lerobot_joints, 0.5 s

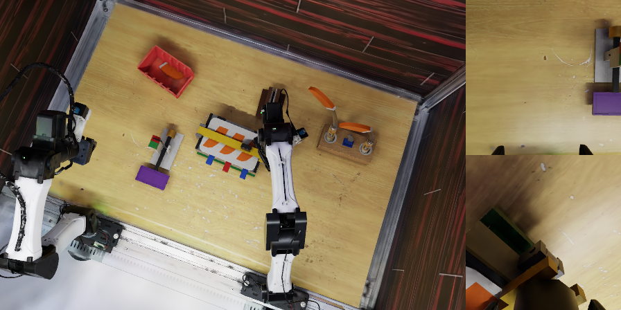R joints 22 122 109 -78 -1 66, 377 -149 115, -2 1 -100, -69 -73 0, 60. L joints 10 61 76 -80 5 10, 214 332 263, 42 0 -91, -1 -100 0, 49. Camera 69 -144 1469, 20 7 -98, 33 -94 0
{"right_j1.pos": 21.7, "right_j2.pos": 121.8, "right_j3.pos": 108.9, "right_j4.pos": -77.7, "right_j5.pos": -0.8, "right_j6.pos": 65.6, "right_grip.pos": 65, "left_j1.pos": 9.8, "left_j2.pos": 61.5, "left_j3.pos": 76.0, "left_j4.pos": -80.0, "left_j5.pos": 4.5, "left_j6.pos": 10.0, "left_grip.pos": 53}

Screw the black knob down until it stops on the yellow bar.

{"right_j1.pos": 22.0, "right_j2.pos": 119.8, "right_j3.pos": 112.1, "right_j4.pos": -81.9, "right_j5.pos": 0.1, "right_j6.pos": 63.7, "right_grip.pos": 67, "left_j1.pos": 9.8, "left_j2.pos": 61.5, "left_j3.pos": 76.0, "left_j4.pos": -80.0, "left_j5.pos": 4.5, "left_j6.pos": 10.0, "left_grip.pos": 53}
